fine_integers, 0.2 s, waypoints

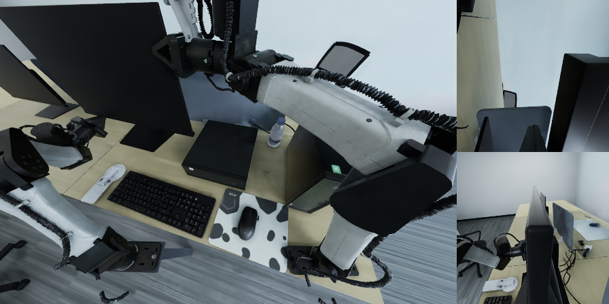R 380 129 457, 29 95 4, 95 -29 -9, 9. L 499 549 198, 96 -27 10, -8 9 99, 0. Camera 24 -37 543, 60 3 -80, 2 -100 -3
38048,12919,45665,-14167,-9488,-13839,854,49949,54859,19778,12003,9792,9914,0

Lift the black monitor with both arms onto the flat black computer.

36167,9801,48769,-12900,-9763,-14810,0,48487,51802,23872,12142,8527,10949,0
